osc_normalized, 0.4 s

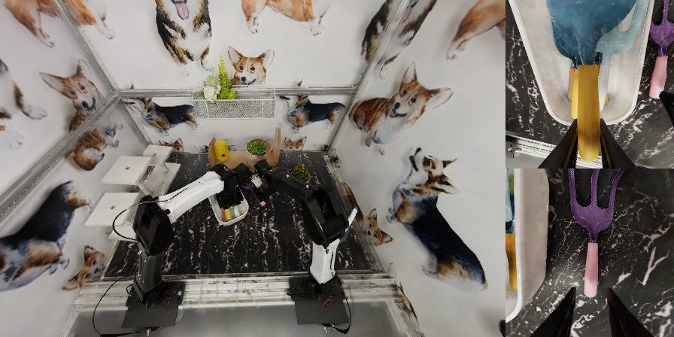R 382 -113 64, 22 15 -96, 54 -84 -1, 42. L 306 32 116, 8 4 -100, 37 -93 -1, 24. Camera -50 -55 790, 65 -2 -76, -3 -100 0

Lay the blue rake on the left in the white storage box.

[0.004, 0.006, -0.125, 0.003, -0.031, -0.017, 0.07, -0.019, -0.022, -0.108, 0.018, -0.060, 0.085, 1.00]
